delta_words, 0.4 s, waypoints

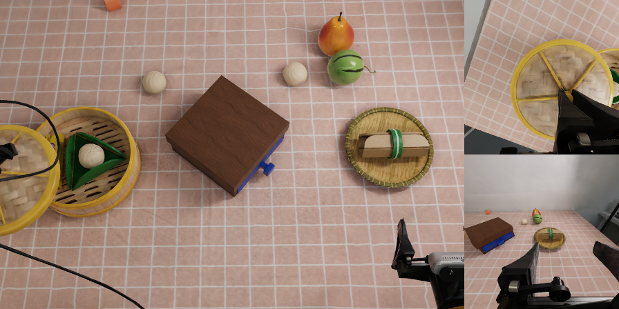R 310 755 179, 1 30 95, 100 -1 -1, 99. L -452 805 303, -11 96 26, 91 -1 42, 15. Camera 941, -2 93 38, 100 2 0

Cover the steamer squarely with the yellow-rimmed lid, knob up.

R right 0 tipaway 0 open 1 L right 93 up 12 away 42 tipaway 1 cw 16 tipleft 1 close 6
